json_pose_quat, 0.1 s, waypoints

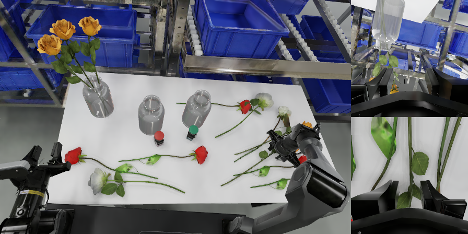R 307 -490 62, 7 -12 -99, 84 55 -1, 31. L 189 325 211, 96 13 -24, -18 96 -22, 48. Camera -2 15 845, 48 -9 -88, 5 -99 13
{"right": {"position": [0.307, -0.490, 0.062], "rotation": [0.059, 0.473, 0.878, -0.037], "gripper": 0.031}, "left": {"position": [0.189, 0.325, 0.211], "rotation": [0.617, -0.141, 0.774, -0.028], "gripper": 0.048}}

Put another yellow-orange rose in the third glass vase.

{"right": {"position": [0.311, -0.494, 0.032], "rotation": [0.059, 0.474, 0.878, -0.036], "gripper": 0.030}, "left": {"rotation": [0.619, -0.138, 0.773, -0.031]}}
